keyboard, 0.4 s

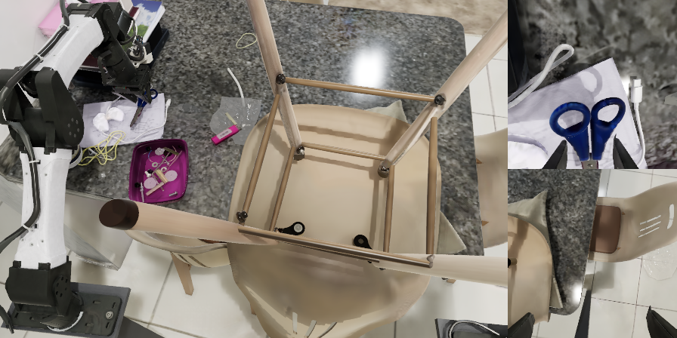R 471 392 320, 3 87 50, 100 1 -9, 92. L -324 661 643, 12 99 6, 97 -11 -23, 36. Camera 707, -4 84 54, 100 5 0

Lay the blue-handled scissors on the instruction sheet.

L> x6
